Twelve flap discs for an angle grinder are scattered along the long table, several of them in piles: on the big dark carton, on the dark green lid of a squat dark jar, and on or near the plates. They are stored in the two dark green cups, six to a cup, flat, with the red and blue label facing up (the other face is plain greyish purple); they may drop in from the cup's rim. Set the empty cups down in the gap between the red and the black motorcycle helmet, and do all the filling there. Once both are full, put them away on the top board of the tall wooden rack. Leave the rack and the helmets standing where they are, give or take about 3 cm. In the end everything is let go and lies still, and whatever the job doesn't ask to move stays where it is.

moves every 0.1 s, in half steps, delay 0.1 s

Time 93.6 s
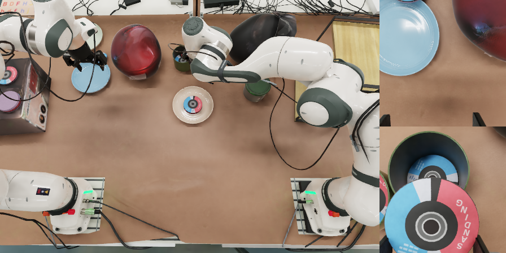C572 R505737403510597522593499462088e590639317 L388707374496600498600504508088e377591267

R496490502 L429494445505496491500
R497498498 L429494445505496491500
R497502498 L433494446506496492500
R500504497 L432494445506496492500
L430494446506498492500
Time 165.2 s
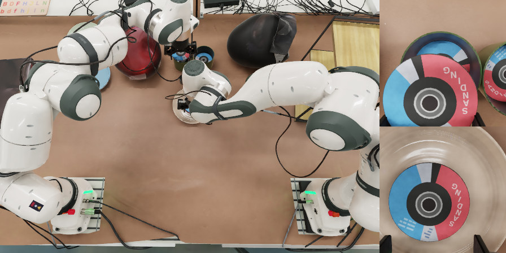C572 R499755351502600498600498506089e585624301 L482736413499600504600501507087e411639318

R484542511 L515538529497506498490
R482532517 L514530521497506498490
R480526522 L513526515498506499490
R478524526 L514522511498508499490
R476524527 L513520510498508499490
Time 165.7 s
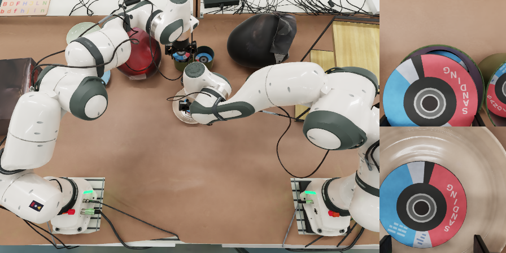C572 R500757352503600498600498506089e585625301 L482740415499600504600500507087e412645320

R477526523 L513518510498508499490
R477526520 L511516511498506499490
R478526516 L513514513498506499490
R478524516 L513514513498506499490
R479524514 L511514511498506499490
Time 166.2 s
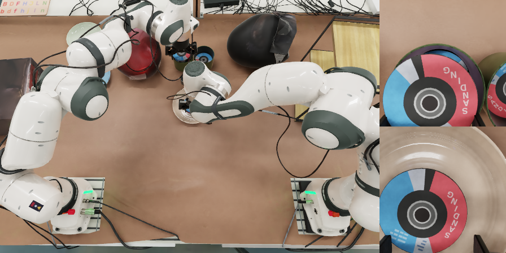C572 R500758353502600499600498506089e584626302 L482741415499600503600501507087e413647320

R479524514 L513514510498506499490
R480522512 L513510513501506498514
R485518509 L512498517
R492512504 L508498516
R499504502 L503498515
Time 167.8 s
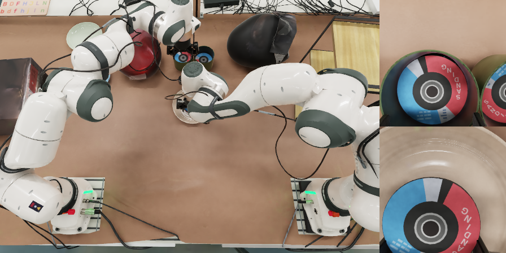C572 R497761355500600499600500507088e583629303 L484740417500600504600500503088e413647320

R507498498500500500484 L463408459
R507486498500500500484 L446406456496496499500
R507476498 L434410451494494501500
R506466499 L428414449493494499500
R507470498 L442434450492496497500
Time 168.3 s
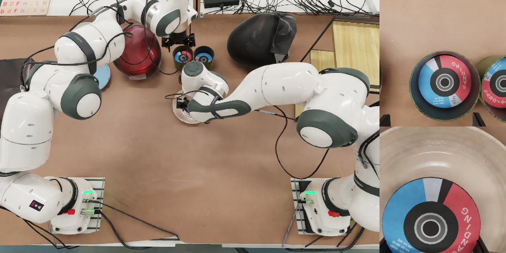C572 R496758356499600500600501506088e584627303 L476724416499600506600501505088e408635317

R513444513500498497490 L429424448492496497500
R522422527502498497490 L414414444492496497500
R528420549 L404416441492498497500
R534426564504496498490 L401422438492498497500
R530454553502496497490 L425446440494498495500
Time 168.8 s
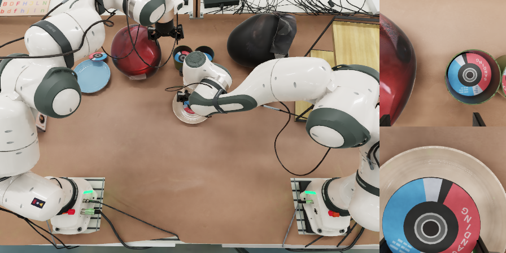C572 R499745363499600503600501507088e588623302 L461710414498600505600501507088e401622312

R529472558502496497490 L429462438494498495500
R527482564501494496490 L428474436494498495500
R525482575502494497490 L420480440495500496500
R525478585502494497490 L410482443496498495500
R525476592504496498490 L406486445499498494500
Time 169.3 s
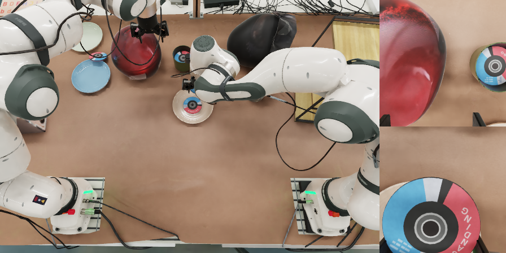C572 R506739376498600505600501509088e592621305 L447705410497600502600502508088e393612305

R523478594504496495490 L403490442499498494500
R522482593504496495490 L403494442499498494500
R518490595502494497490 L404498441499498494500
R512498598504494498490 L404500444502498494500
R511506600504494498490 L406500445502498494500
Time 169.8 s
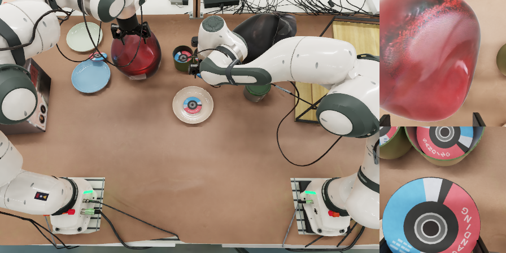C572 R512733390498600508599501511088e594622308 L430704406498600501600502509088e387605299

R503518584 L406500445502496494500
R496526568 L406500442501496496500
R490530553 L407500443501496496500
R486528537 L409500445502498494500
R485524526 L409500445502498494500
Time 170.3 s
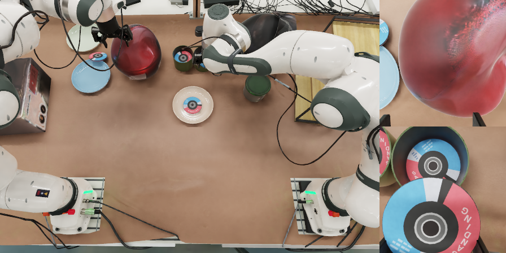C572 R514734401498599510599501512088e594627312 L410704402498600500599502510088e381600292

R487520517 L410502446502496494500
R487516513 L410502446504496495500
R489514511 L410502446504496495500
R490514510 L413502445504496495500
R489512511 L413502445502496494500
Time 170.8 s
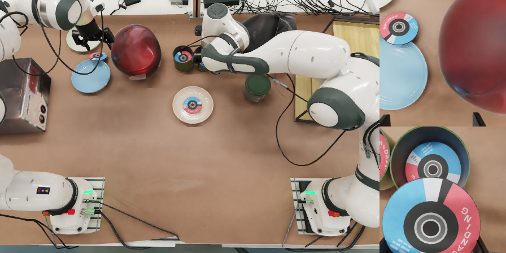C572 R514735402499600509599500512088e593629313 L393705399498600500599502512088e378597288

R486506512 L412502447504498495500
R487500510 L414502448504498495500
R492494507 L415502449504496495500
R496492502 L416502448504496495500
R501492498 L420502450504496495500
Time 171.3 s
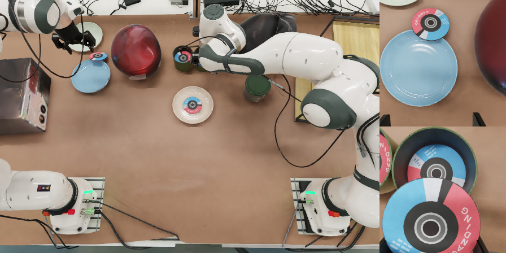C572 R512737403500600510599499513088e592632314 L375705395498600500599502513088e374595284

R504496498 L420502450504496495500
R505498496 L420504450504496495500
R504498495 L421504452505498494500
R502498494 L421504452505498494500
R502498494 L421504452505496494500
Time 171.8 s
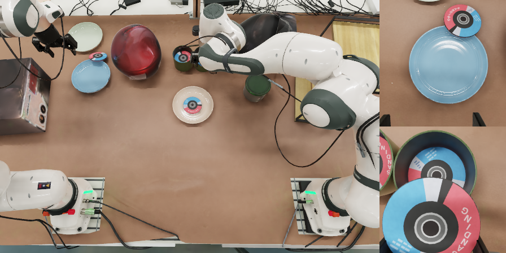C572 R512736404500600510599499513088e592632314 L356705391498600499599502514088e371594281

R502498494 L424502451504496495500
R502498494 L424502454504496495500
R502498494 L424502454504496495500
R502498494 L426504455505498494500
R502498494 L426504455505498494500
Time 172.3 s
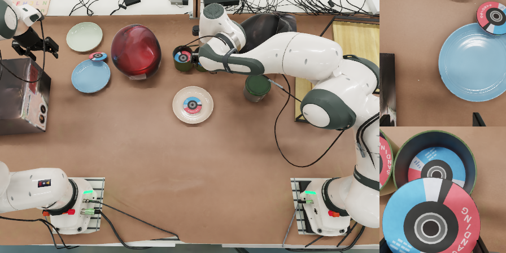C572 R512737404500600510599499513088e592632314 L338705387498600499599502515088e368594280

R502498494 L426506455505496494500
R502496494 L428508459505496496500
R501496496 L428508462505496496500
R500496497 L426510465504496495500
L426510468504498495500
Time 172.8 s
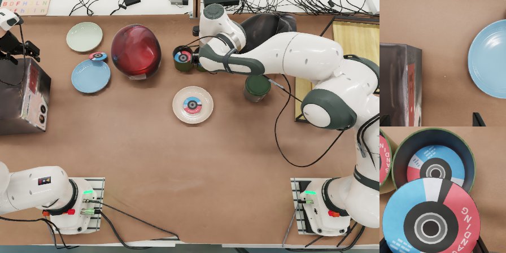C572 R513736403500600509599499513088e592632314 L319705380498600499599502517088e364594279

L422512473504498495500
L420514479504496495500
L419514483504496495500
L417516486504496495500
L417516486504496495500
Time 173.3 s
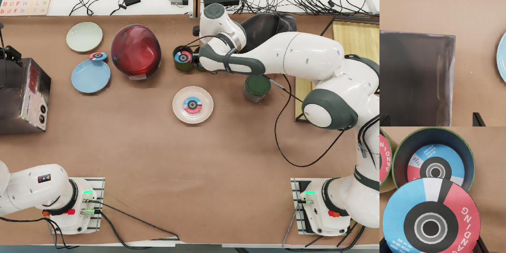C572 R513736403500600509599499513088e592631314 L303705376498600499598502518088e361595280

L419516488504496495500
L417514486502496494500
L417514486502496494500
L418514485502496494500
L418514485502496494500
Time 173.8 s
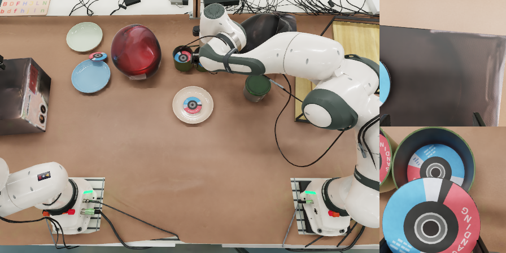C572 R513736403500600509599499513088e592631314 L285706372498600499598502519088e356598284

L417514483501496493500
L424514484501496493500
L447514490501498493500
L458518493502498494500
L468522495502498494500
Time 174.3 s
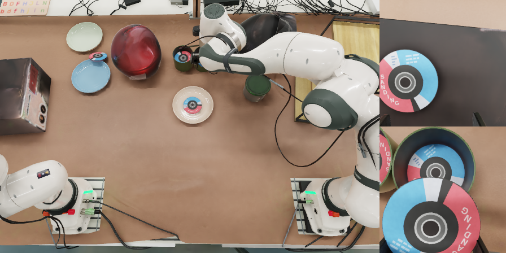C572 R513736403500600509599499513088e592631314 L269707369498600499598503520088e350601288

L471524495502498494500
L472524494502498494500
L481520495503496492500
L488520496503496492500
L492520497503498492500
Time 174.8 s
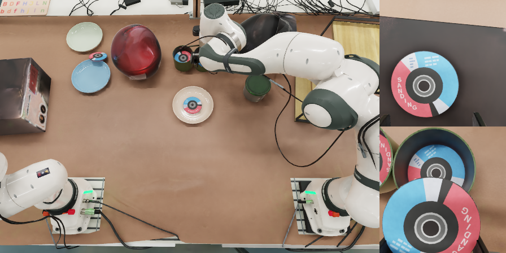C572 R513736403499600509599499513088e592631314 L264709368498600498598502521088e347603290

L495522496502498494500
L495524496502498494500
L495524496504498495500
L495524496505498494500
L497520498505498494500
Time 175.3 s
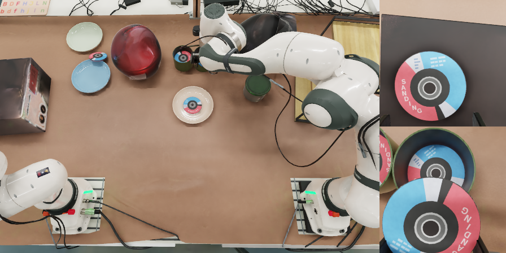C572 R513736403499600509599499513088e592631314 L262712368498600498598502520088e346605292

L498514499505498496500
L500512500505496496500
L502510501505496496500
L502510501505496496500
L502510501505496496500
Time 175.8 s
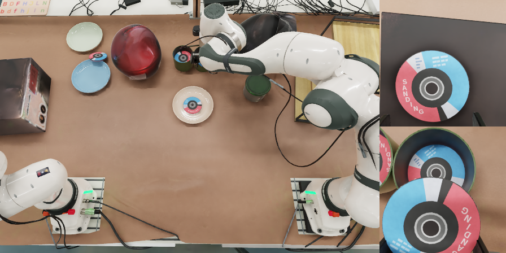C572 R513736403499600509599499513088e592631314 L262713368499600498598501521088e345605292

L502508501
L503508500
L503504500
L506502499
L506502499
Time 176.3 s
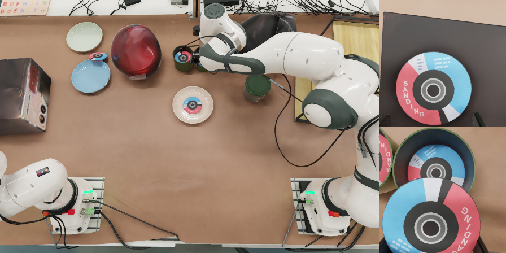C572 R513736403499600509599499513088e592631314 L261714368500600499598500522088e345606292

L506500499
L507500498
L505500496
L505500496
L502498497
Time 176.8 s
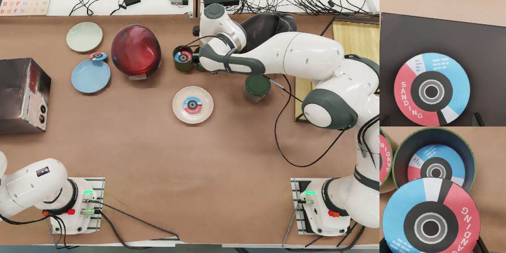C572 R513736403499600509599499513088e592631314 L262714368500600500598500522088e345606292

L502496497
L502494497
L502494497
L503494500
L504494498
L504496498
L502498497
hold
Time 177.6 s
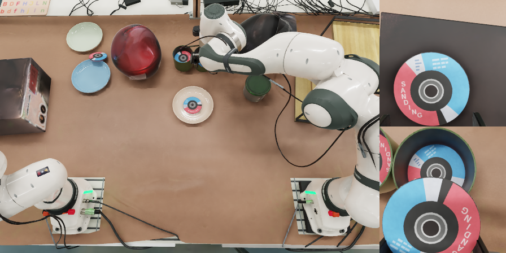C572 R513736403499600509599499513088e592631314 L262714368500600500598500522088e345605292

hold
hold
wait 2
R496502528 L499508494
R494506556 L500516487
R493512571 L498528486
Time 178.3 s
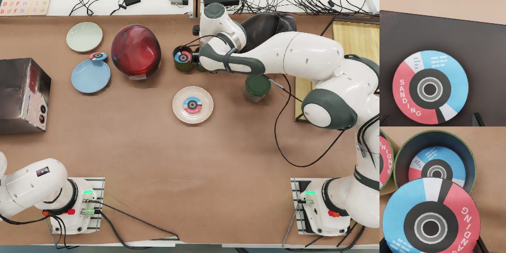C572 R512736406499599510599500513088e592634315 L262715367501600500598499522088e345605292

R492518575 L500534487
R489524560 L499536492
R486526545 L498534499
R488524526 L496528505
R490522510 L494522511
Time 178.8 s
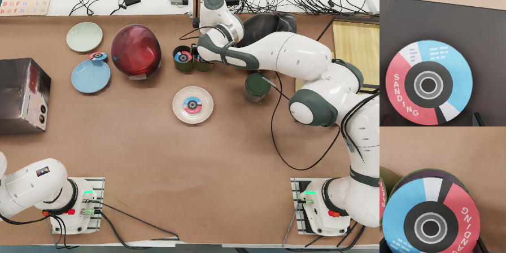C572 R512740417499599510599500513088e590646320 L263720365500600500598500522088e345605292

R493516502 L491518515
R496512495 L488516521
R498508493 L487516523
R499506492 L486516525
R499504492 L483518525
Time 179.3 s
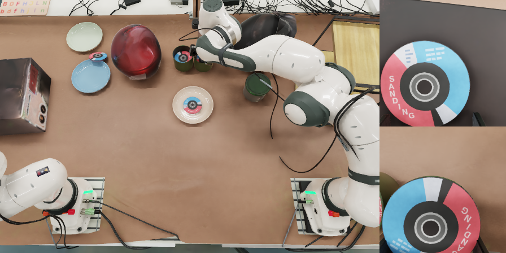C572 R511743418498599510599500513088e589651321 L264720365500600500598500521088e345605292

R499502492 L482518524
R498500493 L480516522
R498500493 L480514522
R498500493 L481512521
R499500492 L481512521
